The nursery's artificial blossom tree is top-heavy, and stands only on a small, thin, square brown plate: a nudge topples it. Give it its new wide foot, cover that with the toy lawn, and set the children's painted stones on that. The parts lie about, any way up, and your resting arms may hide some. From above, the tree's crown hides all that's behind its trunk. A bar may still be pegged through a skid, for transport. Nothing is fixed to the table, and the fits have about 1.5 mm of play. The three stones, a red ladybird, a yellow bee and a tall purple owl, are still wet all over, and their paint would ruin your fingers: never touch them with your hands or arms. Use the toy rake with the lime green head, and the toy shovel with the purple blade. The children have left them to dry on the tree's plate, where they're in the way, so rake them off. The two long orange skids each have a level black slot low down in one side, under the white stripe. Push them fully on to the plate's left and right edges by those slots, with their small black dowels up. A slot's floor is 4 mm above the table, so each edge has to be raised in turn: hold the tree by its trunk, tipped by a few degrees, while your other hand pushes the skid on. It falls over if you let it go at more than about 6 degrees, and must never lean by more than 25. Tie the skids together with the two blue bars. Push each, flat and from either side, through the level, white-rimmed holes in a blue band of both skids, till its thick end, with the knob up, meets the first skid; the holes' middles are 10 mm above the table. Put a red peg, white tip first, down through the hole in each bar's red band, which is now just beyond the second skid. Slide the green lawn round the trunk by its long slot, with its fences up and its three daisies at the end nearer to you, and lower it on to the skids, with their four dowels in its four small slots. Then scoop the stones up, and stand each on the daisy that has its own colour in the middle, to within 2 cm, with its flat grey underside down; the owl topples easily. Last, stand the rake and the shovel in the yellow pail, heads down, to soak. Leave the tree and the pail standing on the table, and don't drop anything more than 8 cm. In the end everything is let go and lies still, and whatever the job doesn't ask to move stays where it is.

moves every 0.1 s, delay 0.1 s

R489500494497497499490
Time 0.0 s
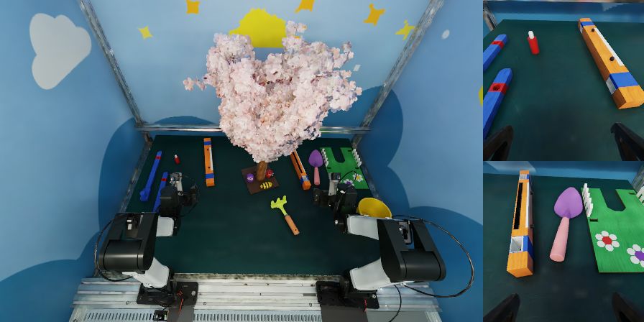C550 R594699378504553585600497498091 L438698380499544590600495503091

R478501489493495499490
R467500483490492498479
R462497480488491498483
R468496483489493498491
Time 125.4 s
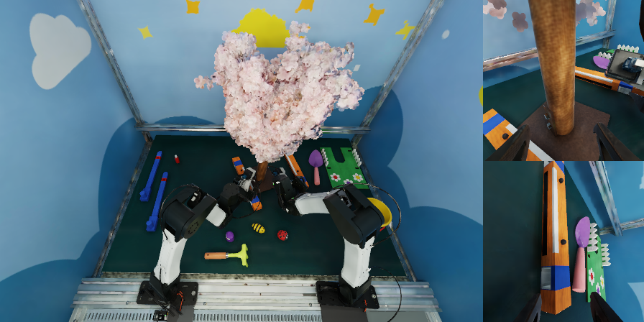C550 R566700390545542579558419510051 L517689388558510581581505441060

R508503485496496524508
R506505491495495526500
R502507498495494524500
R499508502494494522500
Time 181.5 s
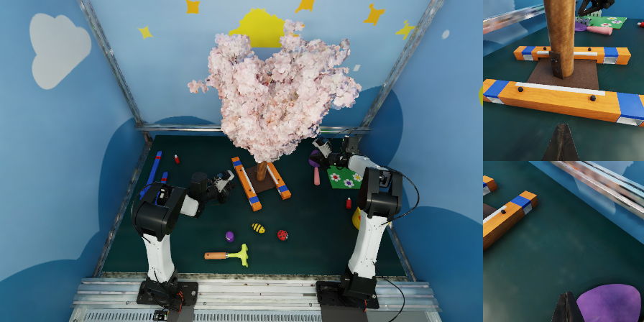C550 R585696423436554555563495578000 L495697384580532550552505415000

R468522488495472508500 L511531504488517509500
R458521484495475508500 L511538494487512507500
R449521480494478508500 L510533491490508505500
R442520477493480508500 L510524493494505502500
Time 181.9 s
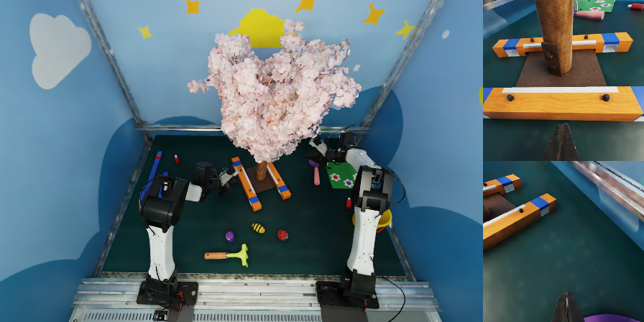C550 R579698425424551541544494590000 L498704389583541537539503408000

R442518481494482508500 L509512495497504501500
R447517485495484508500 L508505496498503500500
R453517486495486507500 L506498497
R467517488494489506500 L505496498
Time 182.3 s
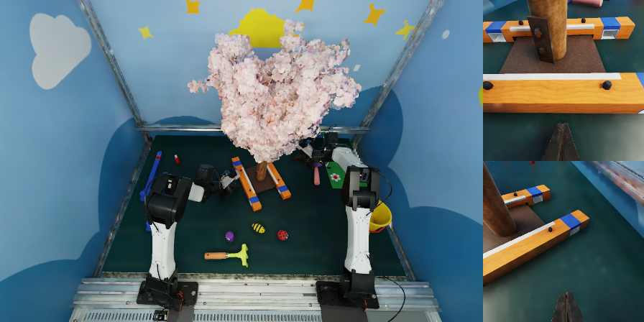C550 R562699422417549527528494596000 L499710388583544534538500407000

R472519488494491506500 L505496498
R475520488494492506500 L505497498
R476522488493493505500 L504497498
R478523489494494505500 L502499497
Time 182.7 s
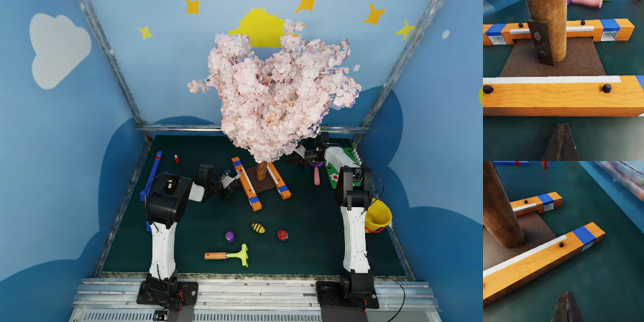C550 R553700420414547521521494598000 L500709389583544534537500407000

R481523490494495504500 L501500497
R486523491494496504500
R489525490493497504500
R491528489492498504500
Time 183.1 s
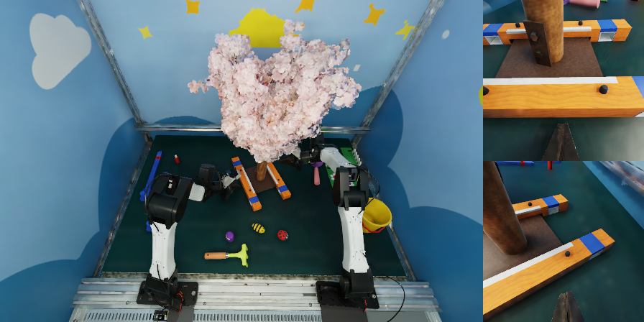C550 R549701420414546519518493598000 L500709388584544532536499407000

R490530488492498504500
R489528489492498504500
R490524490493498504500
R492520491493498504500
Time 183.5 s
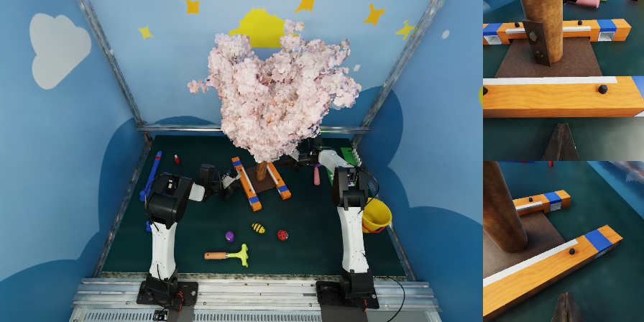C550 R548705419413546519518493598000 L501709388584544532536499407000

R494519491492498504500
R495518491492498504500
R495518491492498504500
R495518491492498504500
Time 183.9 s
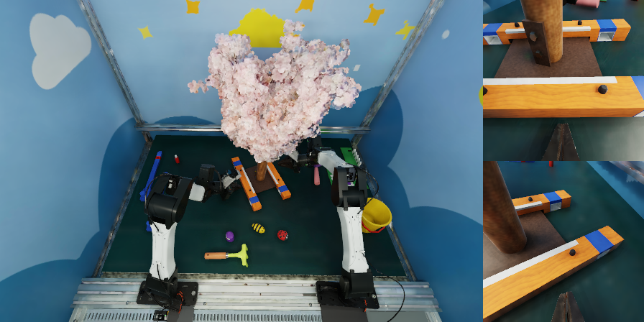C550 R547705419413546519517493598000 L501709388584544532536499407000

R495516492493498503500
R496511494494499502500
R497503496497499501500
R499497499
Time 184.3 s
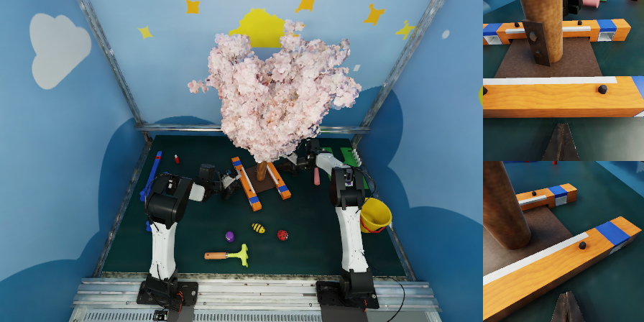C550 R546710417412544515516500599000 L501709388584544532536499407000

R500496500
R501497501
R501498501
R501498502
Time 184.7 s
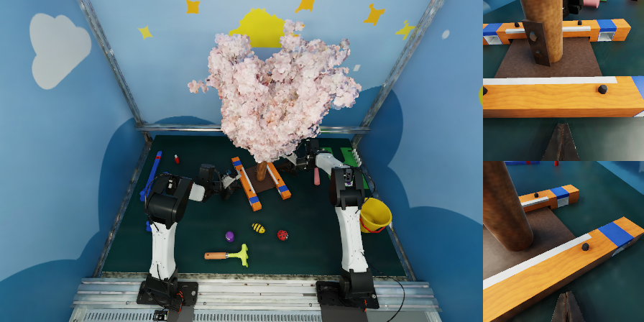C550 R545710416411544514516501599000 L501709388584544532536499407000

R501498502
R501498502
hold
L500498501
hold
R495500498 L505499503
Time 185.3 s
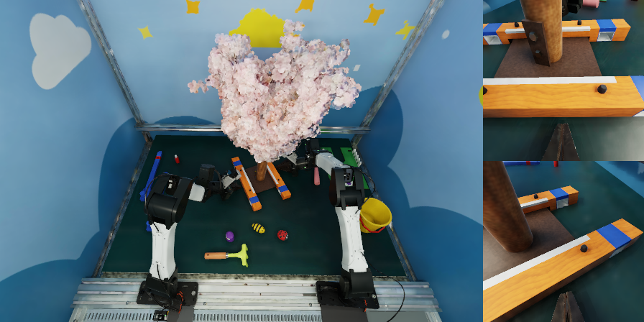C550 R545709417411544514516500599000 L501709388584544532536499407000

R490500496 L510499505
R486500493 L514499507
R484497492 L515498511
R485491493 L512500514
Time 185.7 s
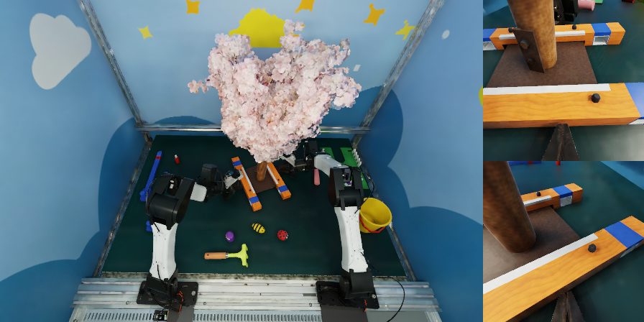C550 R544712415411543513515501599000 L504708387585543531534500406000

R485490492 L511502515
R483490491 L511504514
R481490490 L511506513
R478490489 L513507512
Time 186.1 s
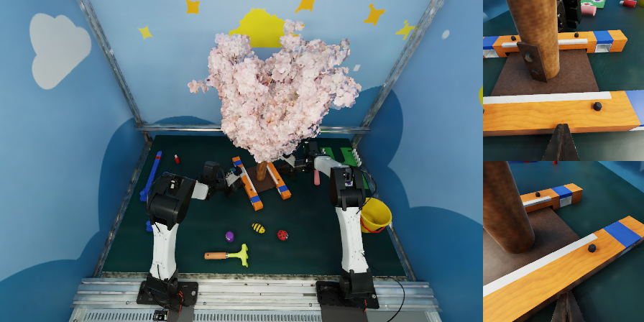C550 R544712415412544516518500598000 L505706389585543531534500406000

R476489488 L515506513
R474489487 L517506514
R474489487499497501500 L517506514
R474489487499496501500 L516506514503498501500
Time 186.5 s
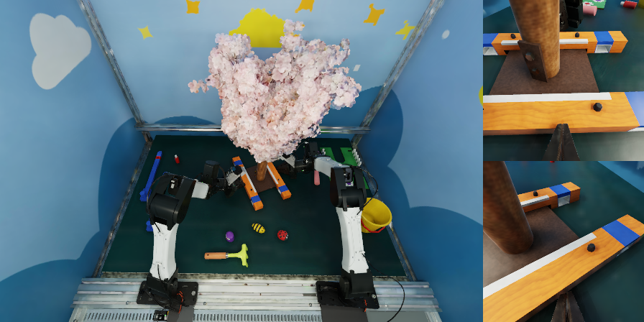C550 R544712415413545519520499598000 L506706389585544530535497406000

R474489486499495502500 L516506512504499501500
R473489486499495502500 L515507512504499501500
R474489486500494502500 L515507512504499501500
R474489486500494502500 L515507512504499501500
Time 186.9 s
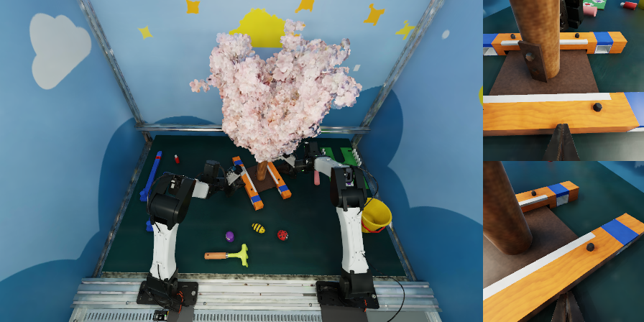C550 R544712416413546519522500598000 L506706389585544530535496406000

R473489486500494502500 L515507512504499501500
R473489486500494502500 L515507512504499501500
R486490493500494502500 L502508506504498501500
R499491500500494502500 L489509499504498501500
R508478501500494502500 L479494496503497501500
R518472500499496502500 L470477493501496502500
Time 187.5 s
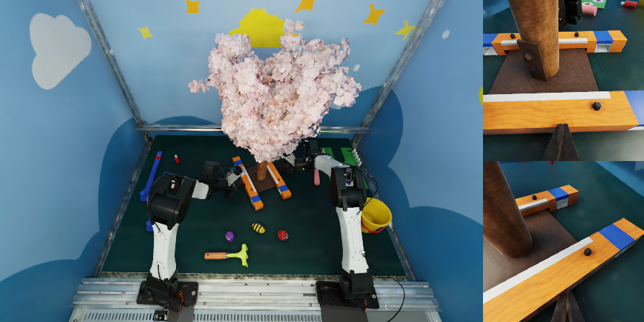C550 R543708417413545518519499598000 L505707388585544530535497406000

R527478485496501499500 L462470495501491502500
R536484476494506496500 L455476495500487502500
R537485469494508495500 L454497490495484503500
R535476472498510493500 L454513490491482504500
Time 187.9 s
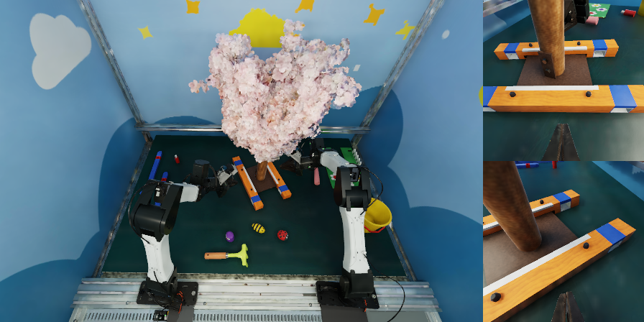C550 R551705412413546516520505598000 L495696385582543538541502409000

R534474474502511491500 L454514492491481504500
R535480474501513490500 L453509495492480504500
R528487484502511491500 L464505499495484503500
R527490484501513491500 L463505498494483503500
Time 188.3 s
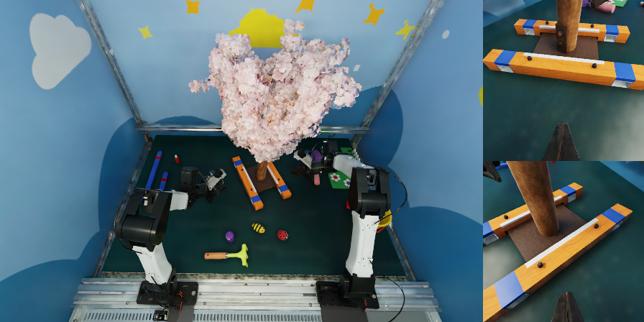C550 R560699402417552522529507595000 L483698381574547547555498416000

R528491480500515491500 L459508495493482503500
R531490472499517491500 L452509493492480503500
R532484474501519491500 L449508492492479504536
R531484475502520491500 L449508492492478504536
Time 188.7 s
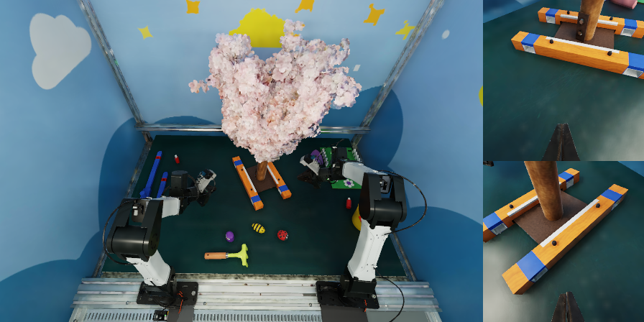C550 R567697392424558529541508591000 L472698378566551556566497425006

R528486476501520492500 L451509490492479503523
R526489477501520493500 L450510489492479503510
R525490478501521493500 L449511489491479503509
R524491478501520494500 L450510488491479503505
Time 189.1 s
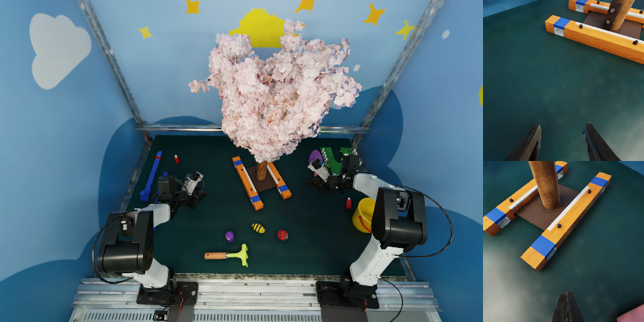C550 R573693382433563540556506583000 L458697375553554565579497439042

R522490481501520494500 L450510487491479503500
R520490483502519495500 L450511486490479503500
R518492484502518496500 L451511486490479503500
R517492481502520496500 L451512485490479502500
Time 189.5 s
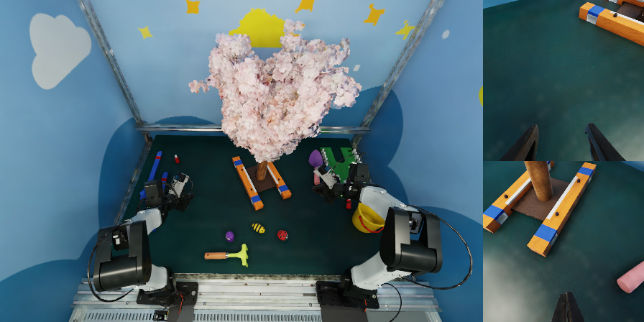C550 R577691373443566549569505573000 L444697373538558572589497455045

R516491480502522497500 L451512483490479502500
R515490480503522497500 L452512483490479502500
R513489482503522498500 L453511483491480502500
R511491485503521498500 L456511483491481502500
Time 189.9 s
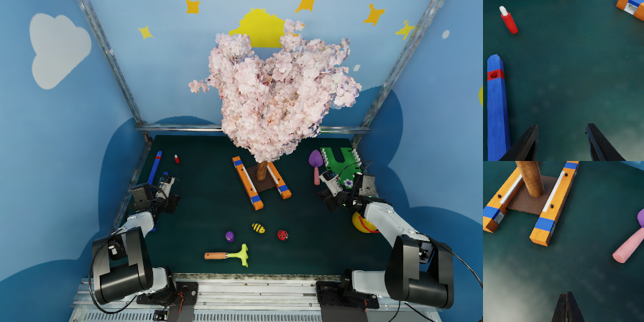C550 R580688365454566559580503560000 L430697369523563574596498472045

R508493487503520498500 L459511485492482501500
R508495490503518498500 L466510487492485501500
R509497496503514499500 L475508490494488501500
R509497498503512499500 L478506492495490501500
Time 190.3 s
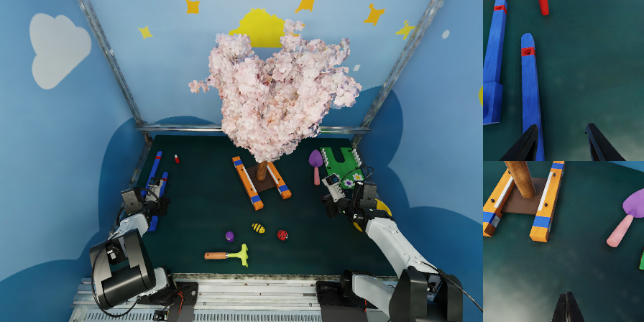C550 R580686359463566565588502548000 L419699366511566574599499486045

R508497499503511499500 L479504494496490501500
R506496498503510498500 L479504494496490500500
R506496498503509498500 L480504495496491500500
R506497498503509498500 L481503495496491500500
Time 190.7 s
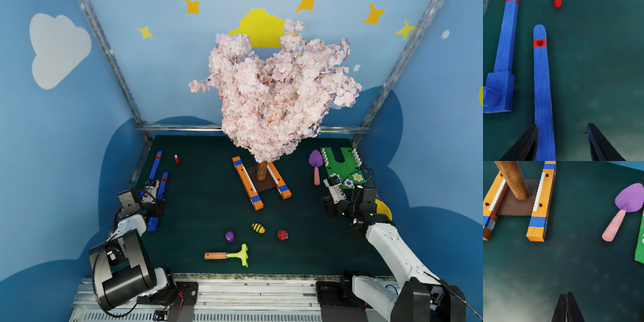C550 R581685358467566568591502542000 L416699364507568573600499491045

R506500496502508499500 L481502496497492501500
R506500496502508499500 L481501497497492501500
R506499496502508499500 L481500497497492501500
R506500498502506498500 L484500498498493501500
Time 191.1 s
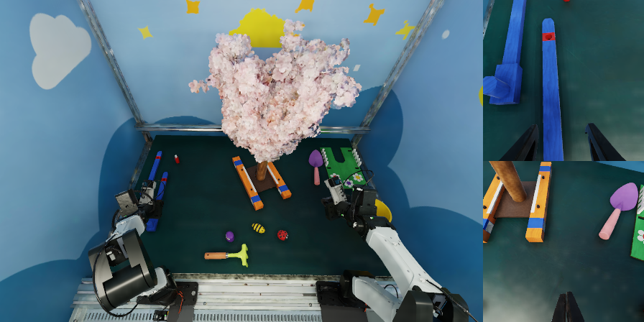C550 R581684357470565570593502538000 L413700363504569572600499495045

R506500499502505498500 L487499500498494501500
R506501500502505498500 L488499501498495501500
R505501500502504499500 L489499501498495501500
R505501501502504499500 L489499501499495500500
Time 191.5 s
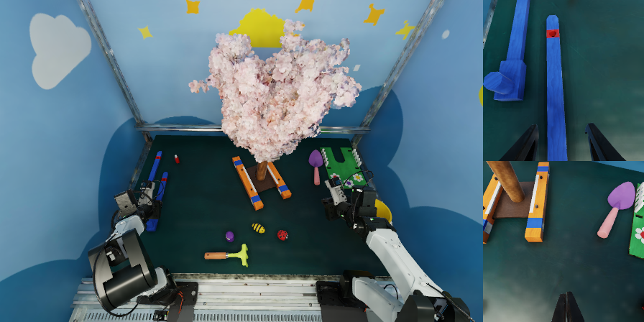C550 R581684356472565570593502536000 L412700362502570571600500497045

R505500501502504499500 L489499501499496500500
R504499502503503499500 L491499501499496500500
R503497503503502499500 L494501501
R501497503 L498504499
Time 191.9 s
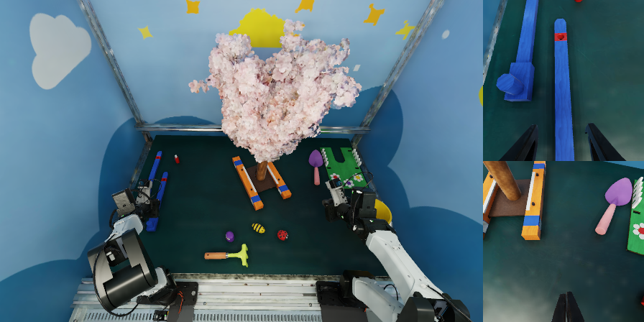C550 R582685356474566571594501533000 L409699363500570572600501500045

R501497503 L500505499
R500498502 L501503499
hold
hold
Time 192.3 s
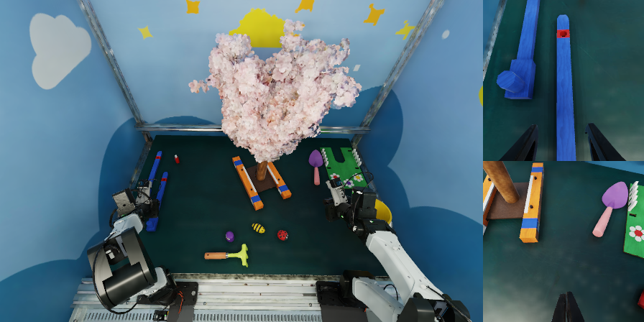C550 R582684356475564572594500533000 L409700363499571571600500501045

hold
hold
L501509502
L501517505
L501517505
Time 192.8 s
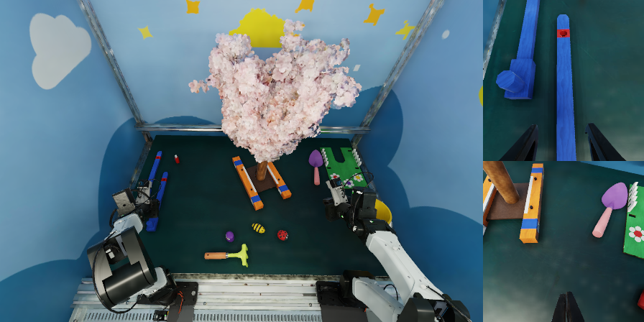C550 R582684356475564572594500533000 L409701363499571571600500502045

L500517505
L501512507
L501511509
L503509506
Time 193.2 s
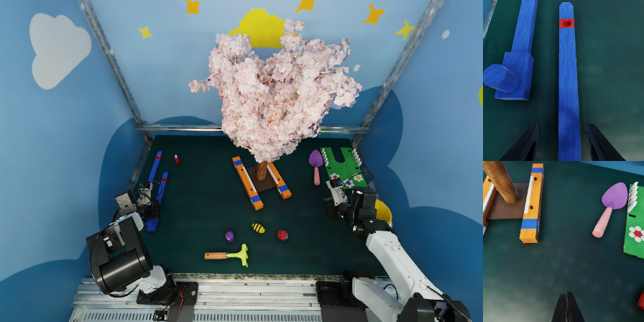C550 R582684356475564572594500533000 L408706364499572570600499503045

L503507506
L503507506
L503509506
L504510506
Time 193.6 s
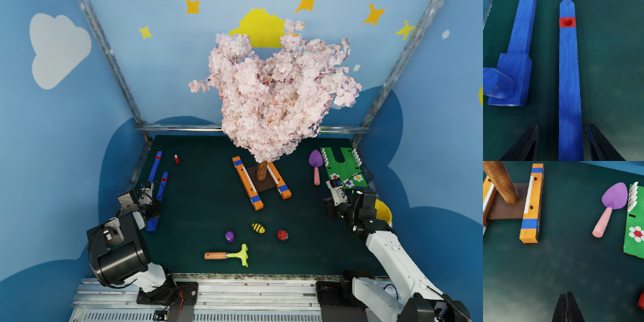C550 R582684356475564572594500533000 L408709366499571570600499503045

L504508506
L504505505
L503502503
L503501502
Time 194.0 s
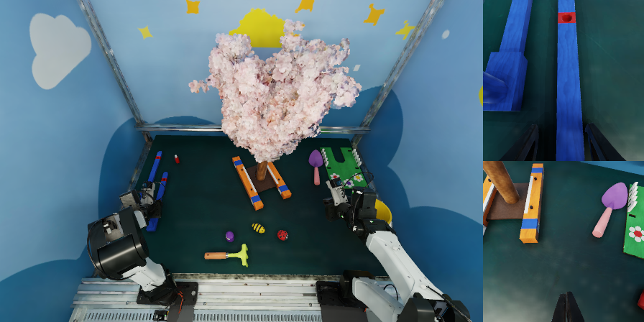C550 R582684356475564572594500533000 L408711367499571570600499503045

L503501501
L503501501
L504501500
L504502500500501500460
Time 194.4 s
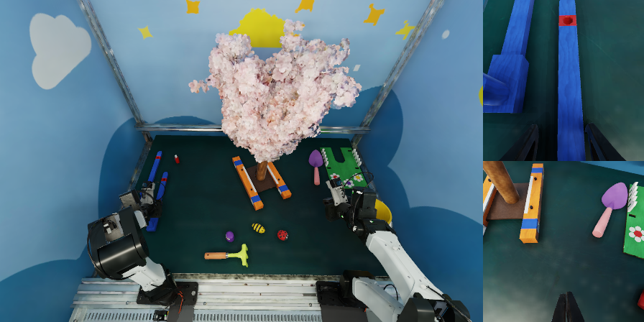C550 R582684356475564572594500533000 L408710368498571571600500503045

L503502499500500500460
L501502499500500500477
L501502499500500500479
L501502498499500500479
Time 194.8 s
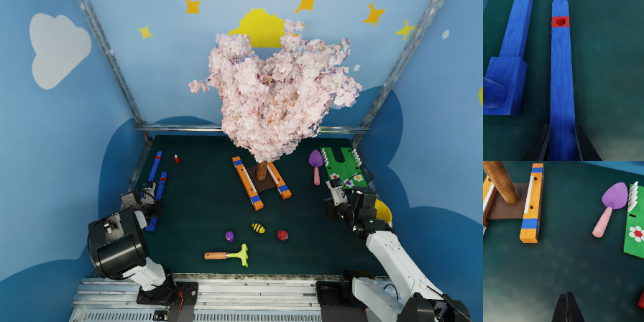C550 R582684356475564572594500533000 L408710368498570571600500502022

L501502498499500500479
L501502498
L501502498
L501502498
L501502498
L501502498
L501502498
L501502498
L501502498
L502488499499501500490
L503474500499502500490
L512459508499509500490
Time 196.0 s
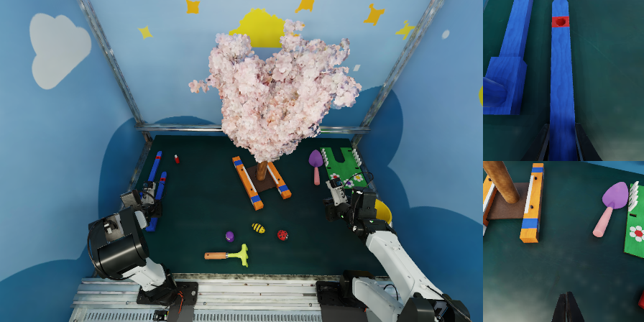C550 R582684356475564572594500533000 L409710368499571571600500502022

L517446518501515500490
L525446525502522500490
L532453523500526499490
L537465521499529499490
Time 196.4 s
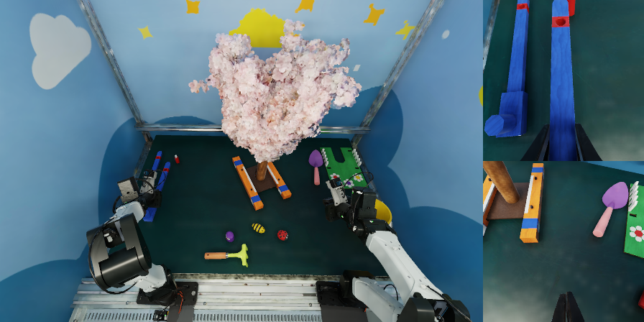C550 R582684356475564572594500533000 L412696374506570571600501490022

L538472520498530498490
L538482520498530498490
L537486520498530498490
L538489520500531498490
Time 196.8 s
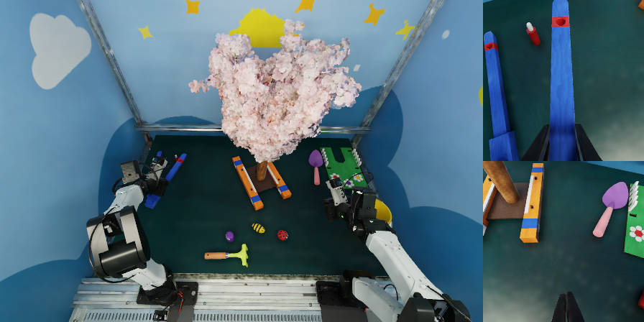C550 R582684356475564572594500533000 L422689382524571566593501464022

L537490521501531498490
L537494521502531497490
L537497521502531497490
L537503521502531497490
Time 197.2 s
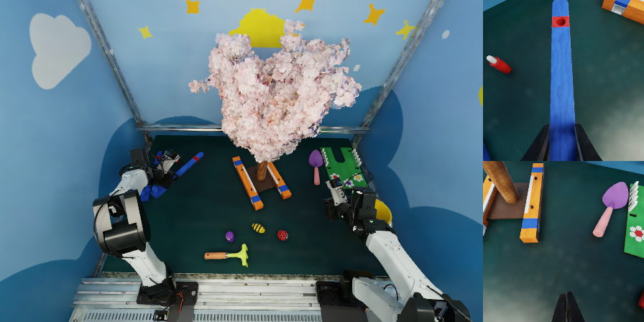C550 R582684356475564572594500533000 L432690391541572555580500440022

L537508520502531497490
L535513518502530497490
L533516516501528496490
L526511510501522496490
